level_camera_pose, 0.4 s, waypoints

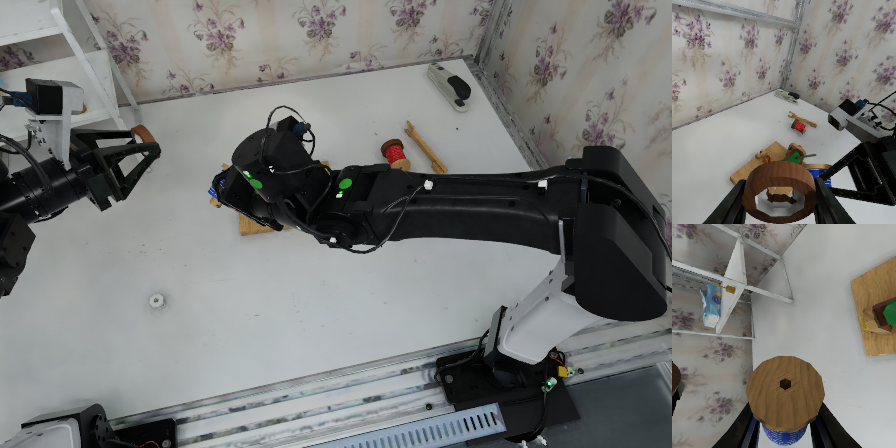R -152 501 384, -68 49 55, 60 80 3, 36. L -254 420 391, 70 14 70, 72 -22 -66, 47. Camera 712, 0 84 54, 100 0 0
R462625346432549555560580503036 L436605348570514570572478434047

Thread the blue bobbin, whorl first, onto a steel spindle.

R464609347425523562520597488000 L446606342580512559547426451002
